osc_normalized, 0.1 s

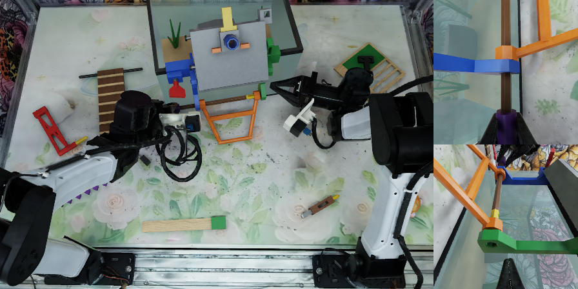R 430 -127 90, 25 97 -1, -1 1 100, 0. L 373 125 73, 69 -42 -59, -69 -12 -71, 20. Camera -1 3 844, 34 2 -94, 1 -100 -2

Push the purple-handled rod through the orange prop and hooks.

[0.003, 0.016, -0.002, -0.004, -0.005, 0.002, 1.00, 0.000, 0.000, 0.000, 0.000, 0.000, 0.000, 1.00]
